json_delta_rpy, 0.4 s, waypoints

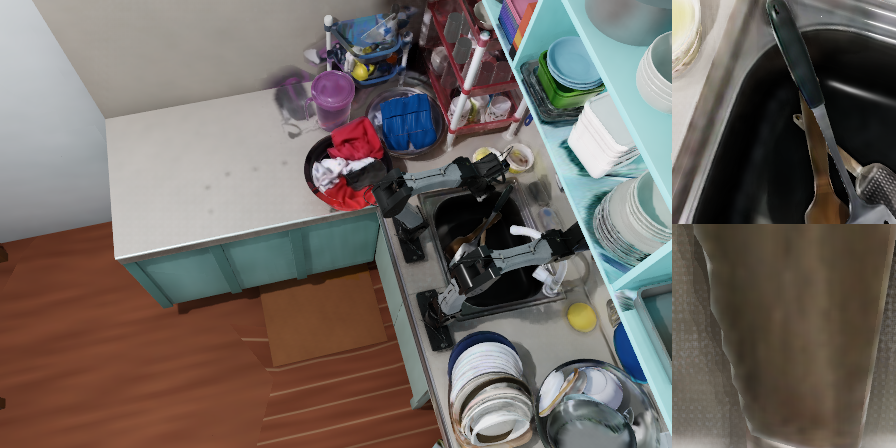R 524 -118 476, 97 -1 -24, -1 -100 0, 24. L 263 205 295, 49 15 -86, 29 -96 0, 39. Camera -430 -580 1964, 10 42 -90, 97 -23 0

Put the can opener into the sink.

{"right": {"position": {"x": -9.5, "y": -1.5, "z": 26.5}, "rotation": {"roll": -0.2, "pitch": -1.9, "yaw": 0.0}, "grip": 0.00}, "left": {"position": {"x": -0.2, "y": -0.1, "z": -0.2}, "rotation": {"roll": 0.0, "pitch": 0.1, "yaw": 0.0}}}
